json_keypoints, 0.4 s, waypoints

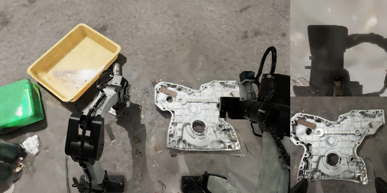R 273 -268 306, 45 2 -89, 1 -100 -2, 94. L 347 171 13, 1 0 -100, 90 -43 1, 10. Camera 63 36 885, 38 0 -92, 1 -100 0
{"right": {"points": [218.4, -271.1, 413.1, 272.6, -211.4, 307.5, 273.2, -325.4, 304.9]}, "left": {"points": [346.3, 171.1, 133.1, 360.7, 164.1, 13.2, 333.5, 177.1, 12.9]}}

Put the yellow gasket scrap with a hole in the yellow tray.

{"right": {"points": [218.3, -271.1, 413.2, 272.5, -211.3, 307.6, 273.2, -325.3, 305.0]}, "left": {"points": [346.4, 185.2, 189.0, 360.1, 182.9, 69.4, 342.4, 192.1, 68.9]}}
